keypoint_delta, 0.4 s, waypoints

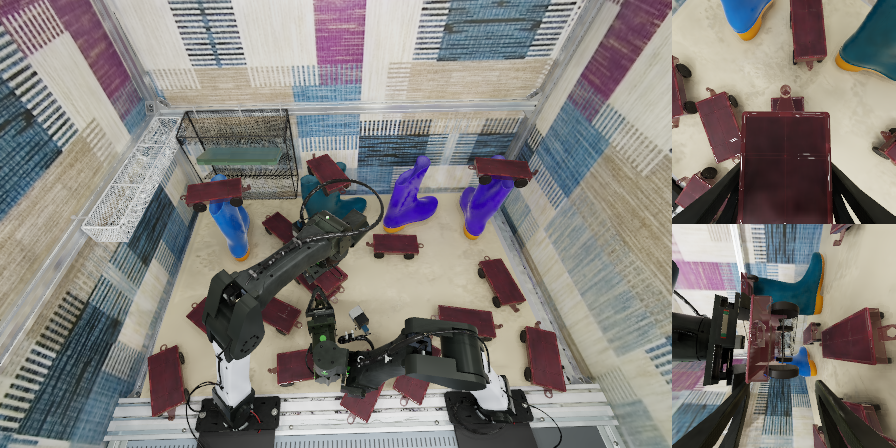R -55 725 343, -13 0 99, 3 100 0, 66. L -68 708 437, -32 89 34, 75 1 67, 75. Camera 879, -1 78 63, 100 2 0

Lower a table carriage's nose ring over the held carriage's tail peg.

R556453476495485505486536493 L500500500492499493508500508
